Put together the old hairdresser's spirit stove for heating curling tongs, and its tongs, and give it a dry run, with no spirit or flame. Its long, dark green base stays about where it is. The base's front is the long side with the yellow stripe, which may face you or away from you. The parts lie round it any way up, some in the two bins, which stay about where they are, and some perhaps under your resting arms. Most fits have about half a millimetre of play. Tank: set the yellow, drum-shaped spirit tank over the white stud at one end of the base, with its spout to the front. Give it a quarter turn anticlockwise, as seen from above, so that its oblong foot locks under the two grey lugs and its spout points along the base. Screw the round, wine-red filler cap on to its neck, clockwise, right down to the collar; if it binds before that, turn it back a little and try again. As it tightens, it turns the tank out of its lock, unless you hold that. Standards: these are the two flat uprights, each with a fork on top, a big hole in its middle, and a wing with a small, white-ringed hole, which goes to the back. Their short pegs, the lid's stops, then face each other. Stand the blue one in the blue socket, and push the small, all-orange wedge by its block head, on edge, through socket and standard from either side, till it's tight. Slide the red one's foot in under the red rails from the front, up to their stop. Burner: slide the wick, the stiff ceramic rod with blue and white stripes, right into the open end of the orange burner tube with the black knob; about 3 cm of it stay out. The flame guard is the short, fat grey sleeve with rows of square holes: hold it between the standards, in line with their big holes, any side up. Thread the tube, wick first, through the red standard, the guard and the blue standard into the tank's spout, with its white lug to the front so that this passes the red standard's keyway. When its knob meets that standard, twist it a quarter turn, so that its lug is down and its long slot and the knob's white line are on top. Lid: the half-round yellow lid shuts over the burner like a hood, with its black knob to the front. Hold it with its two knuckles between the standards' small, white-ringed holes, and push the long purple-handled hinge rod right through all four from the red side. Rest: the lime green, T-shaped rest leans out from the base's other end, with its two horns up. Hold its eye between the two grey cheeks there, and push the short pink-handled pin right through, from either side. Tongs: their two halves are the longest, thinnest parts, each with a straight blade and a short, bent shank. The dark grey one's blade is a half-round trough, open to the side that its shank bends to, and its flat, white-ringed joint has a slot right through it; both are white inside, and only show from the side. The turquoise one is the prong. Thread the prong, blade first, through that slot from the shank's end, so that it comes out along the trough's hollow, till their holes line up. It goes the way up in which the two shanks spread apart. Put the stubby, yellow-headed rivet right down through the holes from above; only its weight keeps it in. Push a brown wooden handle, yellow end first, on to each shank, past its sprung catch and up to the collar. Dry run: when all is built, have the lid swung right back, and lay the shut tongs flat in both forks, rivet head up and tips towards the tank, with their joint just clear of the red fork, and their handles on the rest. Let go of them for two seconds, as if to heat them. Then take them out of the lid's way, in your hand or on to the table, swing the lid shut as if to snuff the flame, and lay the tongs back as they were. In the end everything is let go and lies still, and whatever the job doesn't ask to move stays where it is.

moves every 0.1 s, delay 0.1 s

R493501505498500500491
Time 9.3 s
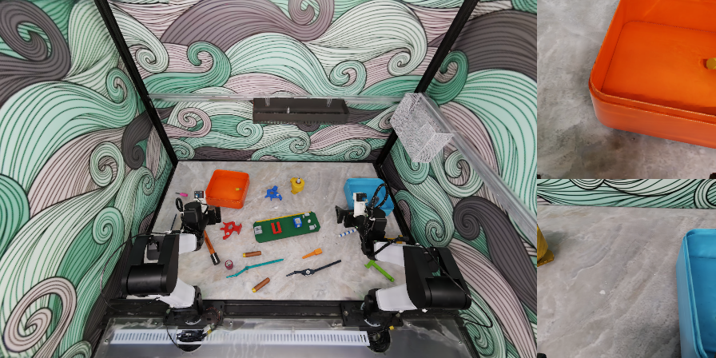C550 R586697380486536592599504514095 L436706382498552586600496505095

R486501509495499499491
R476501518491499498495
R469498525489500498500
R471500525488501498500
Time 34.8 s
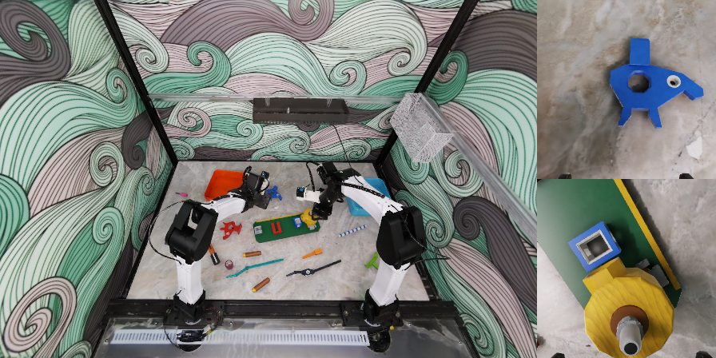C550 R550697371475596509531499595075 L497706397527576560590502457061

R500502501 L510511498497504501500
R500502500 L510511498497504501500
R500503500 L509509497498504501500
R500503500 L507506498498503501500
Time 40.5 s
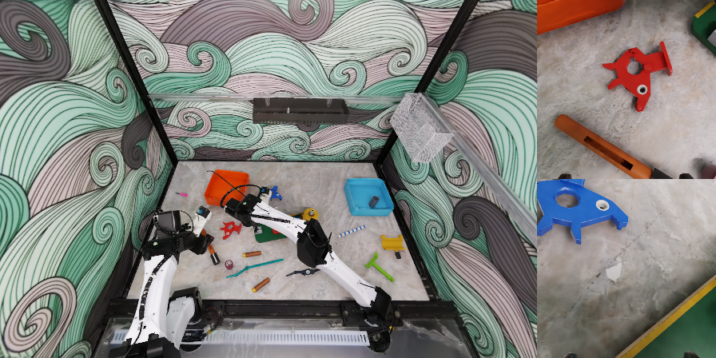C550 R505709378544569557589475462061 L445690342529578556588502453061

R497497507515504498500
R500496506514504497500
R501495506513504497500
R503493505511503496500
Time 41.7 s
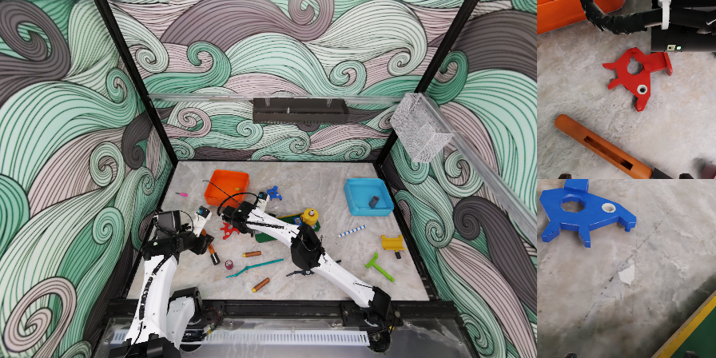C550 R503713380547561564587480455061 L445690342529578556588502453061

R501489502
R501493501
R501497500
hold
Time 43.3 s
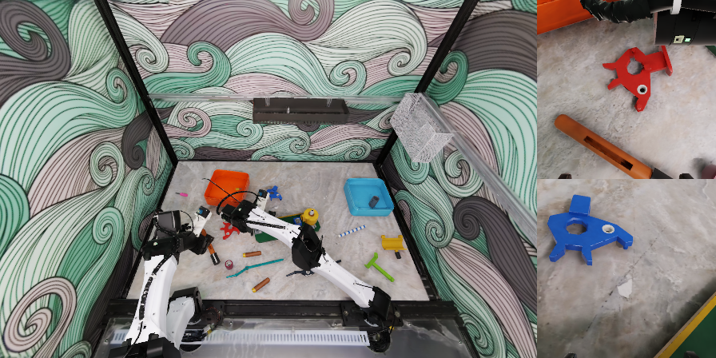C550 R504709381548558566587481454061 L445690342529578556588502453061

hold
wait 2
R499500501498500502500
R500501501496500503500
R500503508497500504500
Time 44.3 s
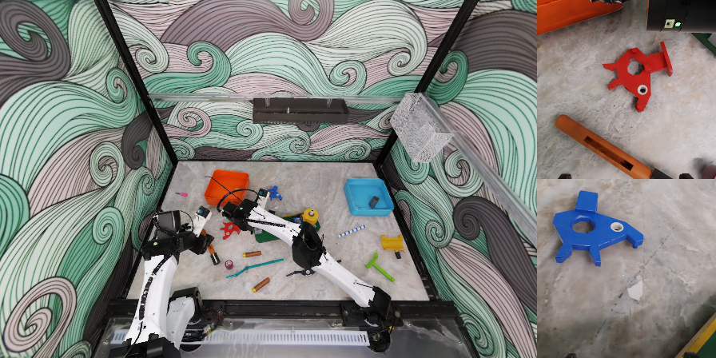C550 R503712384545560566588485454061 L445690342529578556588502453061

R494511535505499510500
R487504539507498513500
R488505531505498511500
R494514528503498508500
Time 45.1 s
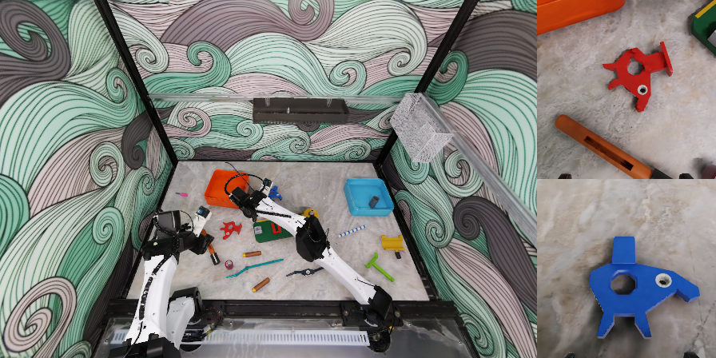C550 R502713401536560572588503453061 L445690342529578556588502453061

R505532512497499498500
R506531512497499499500
R506530511
R505529509
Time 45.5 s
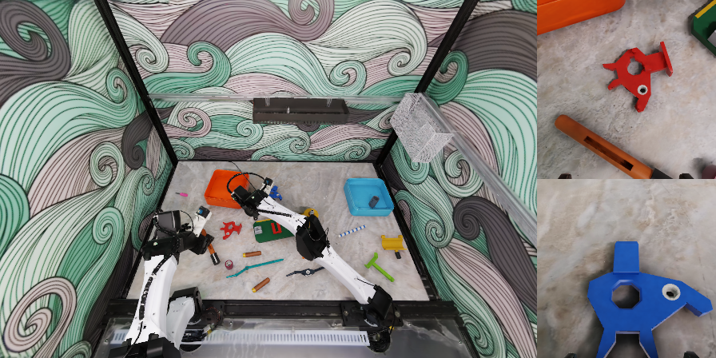C550 R503716404536560571588503453061 L445690342529578556588502453061

R504526507498499499500
R503522506
R502517503500500499500
R500507503502501499500
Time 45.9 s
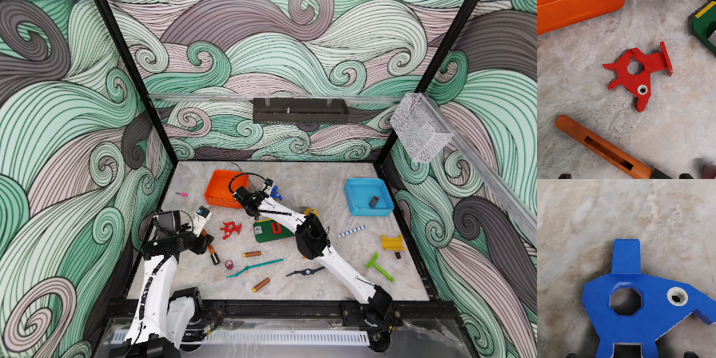C550 R504719405536560571589502454061 L445690342529578556588502453061

R500505503
R501505503
R503511502
R504513501
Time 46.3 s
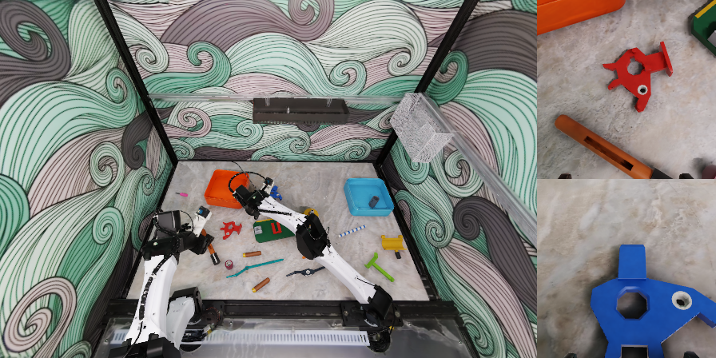C550 R503717406534560572589505454061 L445690342529578556588502453061

R504513501
R504513501
R504513501
R503512501
R502510501
R501505501
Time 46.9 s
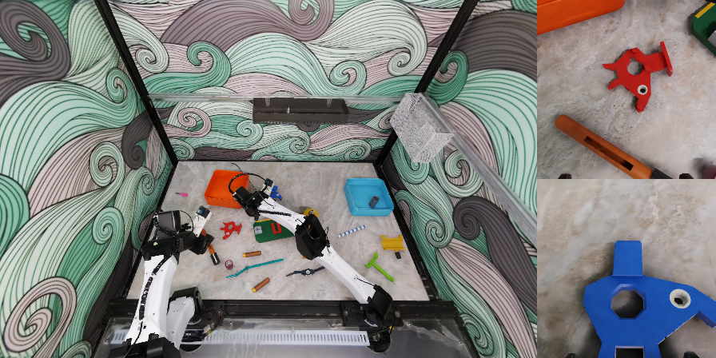C550 R504720406536559572589502453061 L445690342529578556588502453061

hold
hold
hold
hold
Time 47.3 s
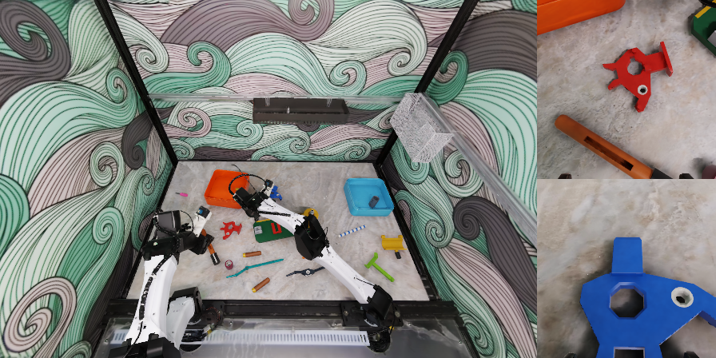C550 R504720406537559572588502453061 L445690342529578556588502453061

hold
R500500500499500500460
R501500500499500500460
R501499500499500500460
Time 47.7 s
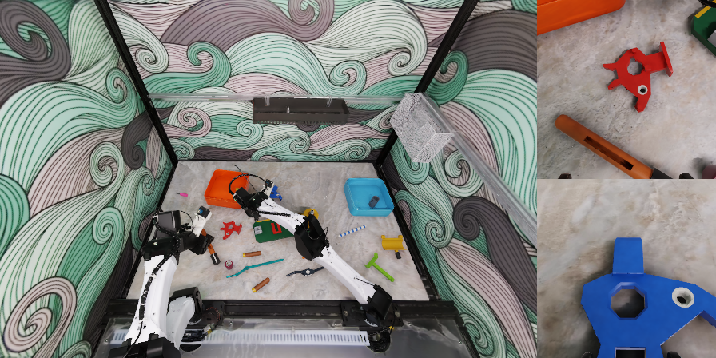C550 R504720406536559572588503453040 L445690342529578556588502453061

R501500499499500500464
R501500499499500500464
R500500499499500500464
hold
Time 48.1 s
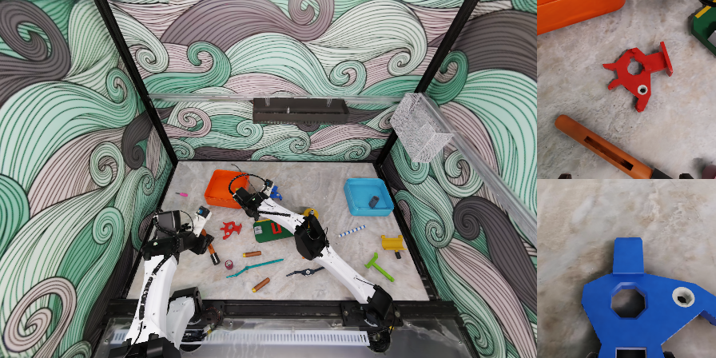C550 R504720406537559572588502453037 L445690342529578556588502453061

hold
hold
hold
R499502500
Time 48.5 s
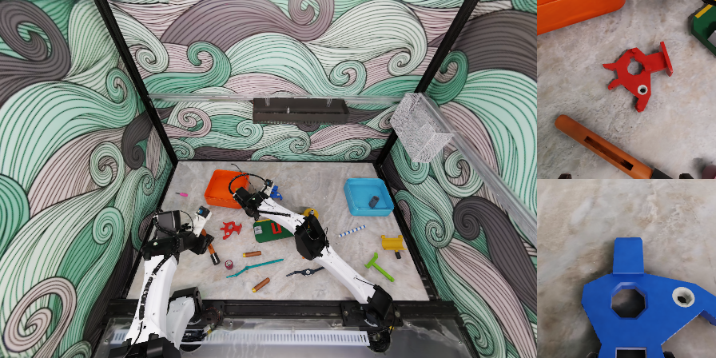C550 R504720406537559572588502453037 L445690342529578556588502453061

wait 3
R500498499500499500490
R500496497499499499490
R507492491495499495490
R514488484491499491490
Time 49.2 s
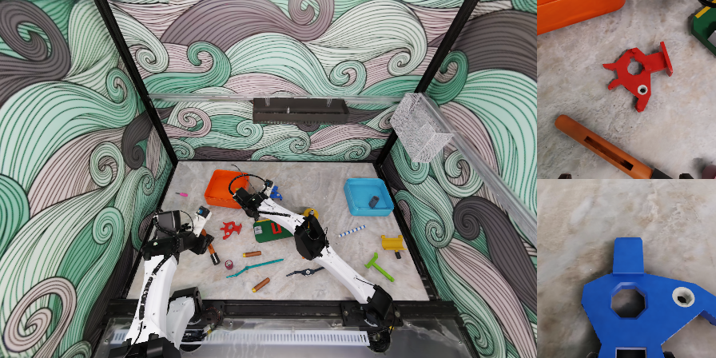C550 R504720406537558572588502453037 L445690342529578556588502453061

R524486476486499485490
R531484470482499481490
R536481466479499479490
R539480463478499478490
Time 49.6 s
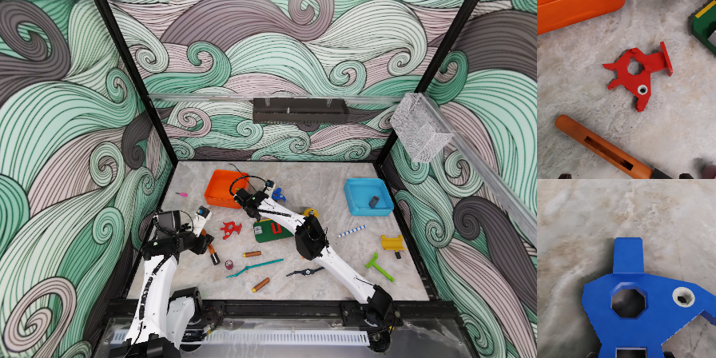C550 R509719402544560567587488453037 L445690342529578556588502453061

R536471467481501486490
R533461471484503493490
R525448476489505505490
R518437481495508515490
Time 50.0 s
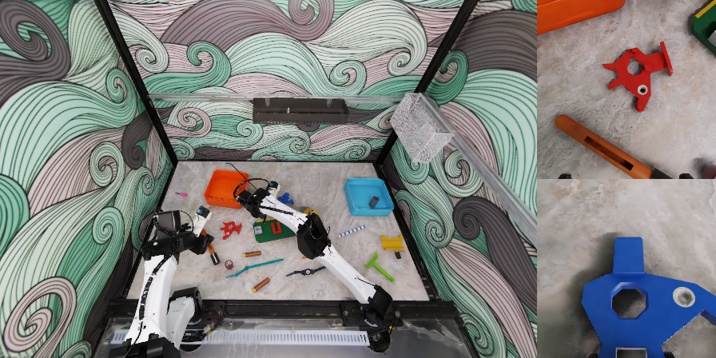C550 R518716394553564555584468456037 L445690342529578556588502453061

R513435483497510521490
R509438485499511525490
R509449483497511525490
R509457481496510525490
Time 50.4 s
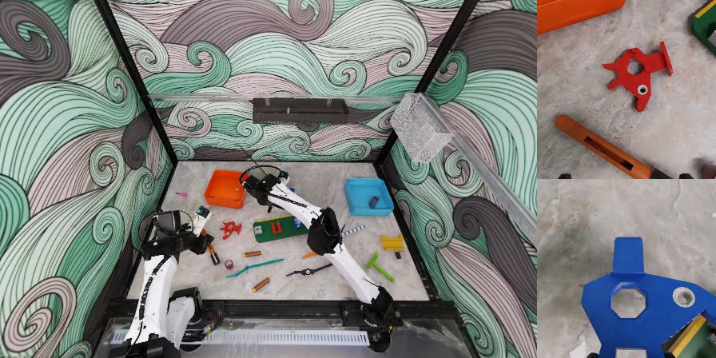C550 R522699391544575549584484448037 L445690342529578556588502453061

R508460480495510526490
R506461481495510527490
R503461483496510528490
R503463483495510528490
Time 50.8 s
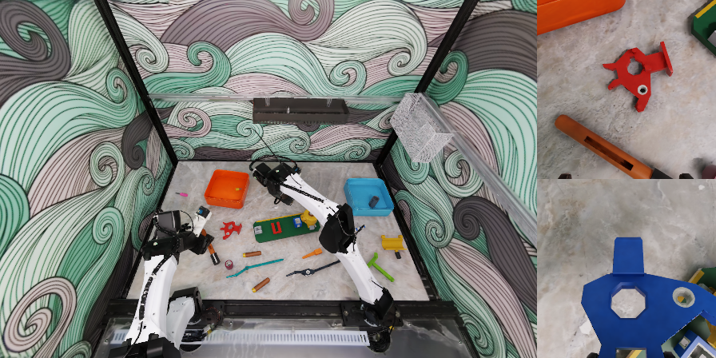C550 R525689388531586541579501439037 L445690342529578556588502453061

R503466482494510528490
R502468481494510529490
R502471480493510529490
R500471480494509529490
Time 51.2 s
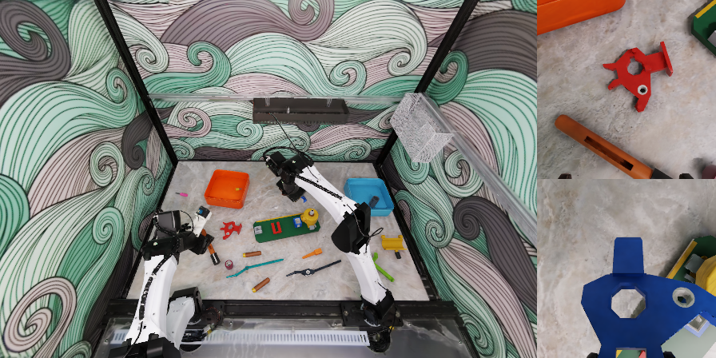C550 R528682384513594532569515429037 L445690342529578556588502453061

R499473482494509529490
R498475482493509529490
R498478482492509529490
R497480482492508529490
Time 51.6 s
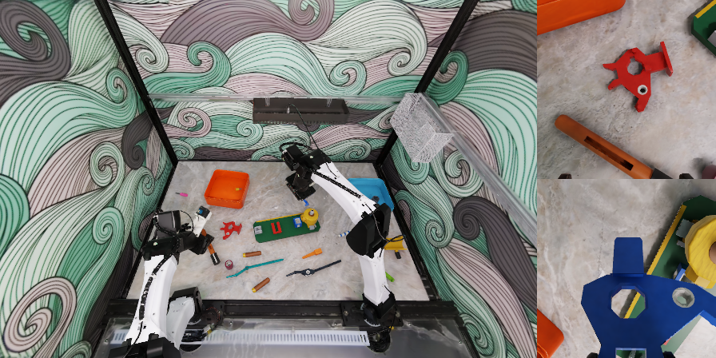C550 R531678380494597524554524419037 L445690342529578556588502453061

R496483481489508526490
R495484482487507524490
R494487483484507520490
R496491481480506516490
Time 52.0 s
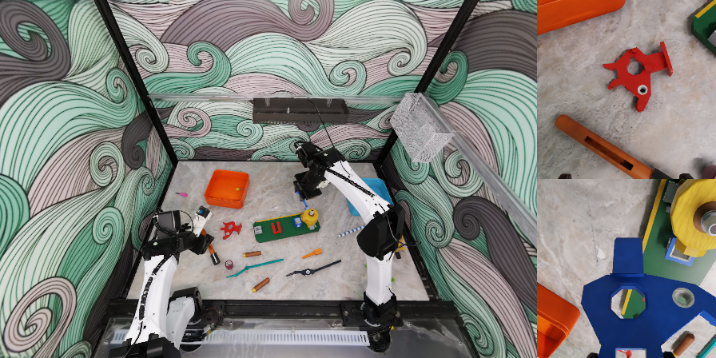C550 R533676377475596514539523411037 L445690342529578556588502453061

R497497479478507514490
R497506479477507514490
R499518478479507515490
R498523479482506515490
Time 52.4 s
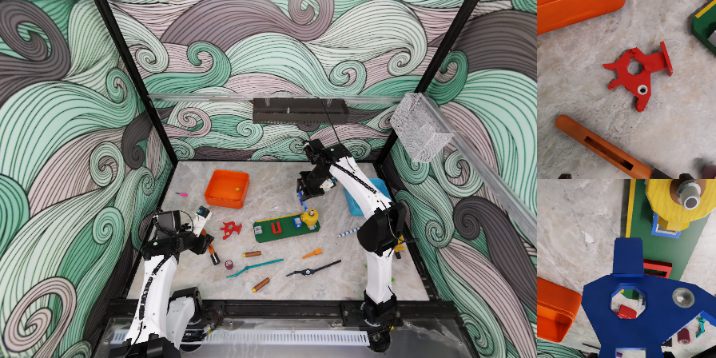C550 R534676375464593502528512405037 L445690342529578556588502453061

R497520482488505515490
R492504489496503514490
R493504491499501511490
R492507492498500508490
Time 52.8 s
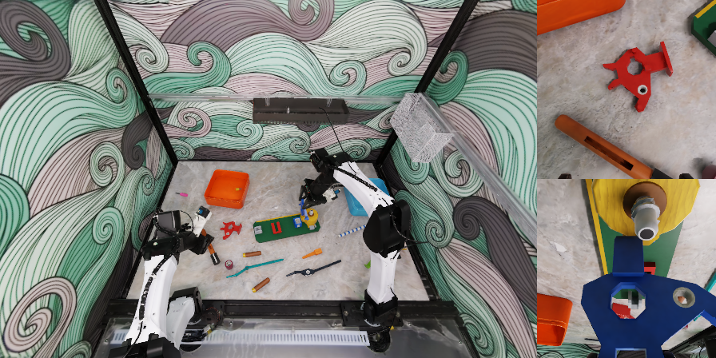C550 R536683372455589494520503402037 L445690342529578556588502453061

R492510492498500507490
R492513492497499506490
R492515491496498505490
R492518491496498504490
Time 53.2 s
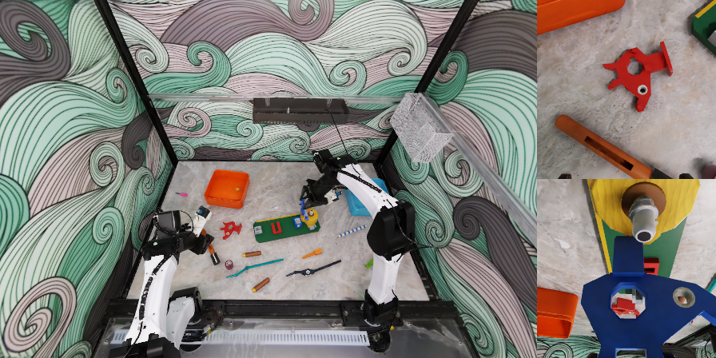C550 R537683372452587496517505402037 L445690342529578556588502453061

R491521491496497503490
R491521491496497503490
R492521492495497502490
R493521492495497501490
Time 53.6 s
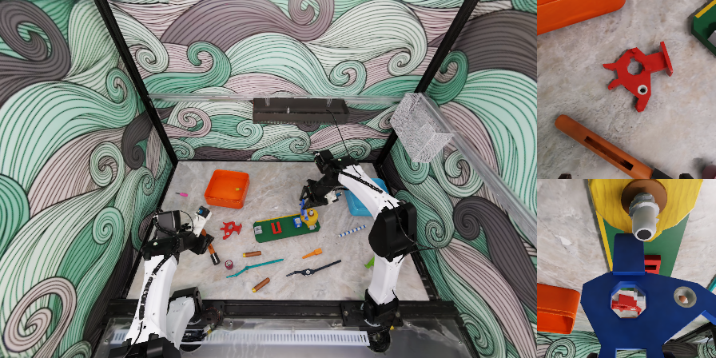C550 R536683372449586497516506401037 L445690342529578556588502453061

R494520492495497501490
R493521492495497501490
R494520492495497501490
R494520491495497501490
R494520491495497501490
R494520491495497501490
R494520492495497500490
R494520492495497500490
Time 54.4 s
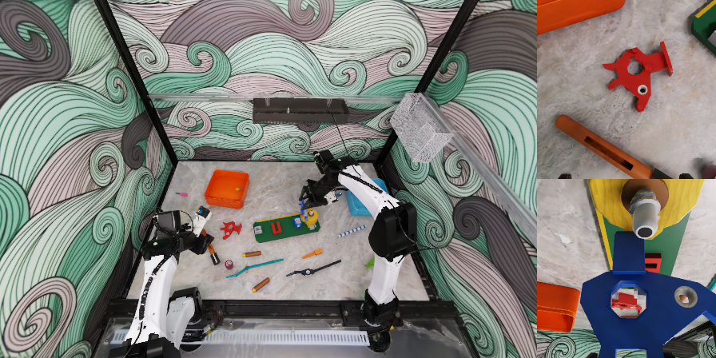C550 R536683372449586497516506401037 L445690342529578556588502453061

R495517492495497500490
R495514492495497500490
R492512489494496502490
R489509487493495504490
R484511484491493506490
R480513481489491509490
R483511481491492507490
R486516481492493505490
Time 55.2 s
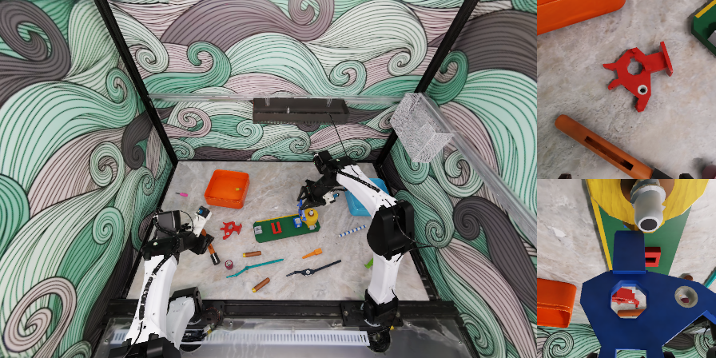C550 R534684371445583493518503402037 L445690342529578556588502453061

R490518482493494504490
R492511485496495505490
R493507490498496505490
R493506492499496505490
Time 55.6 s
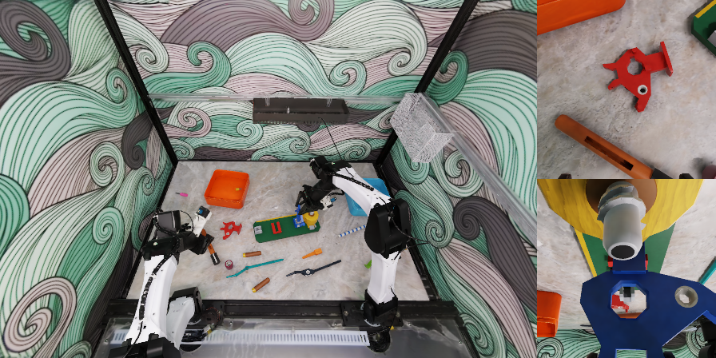C550 R532690369446583487520498402037 L445690342529578556588502453061

R494507491499497505490
R494507491499497505490
R495506491499497505490
R494503492500497505490
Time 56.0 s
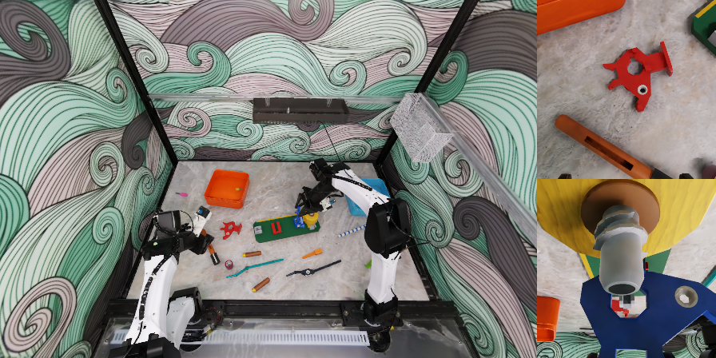C550 R532692369445583487520498402037 L445690342529578556588502453061

R495502492499497505490
R495501491499497504490
R496499490498497504490
R495499489498496504490
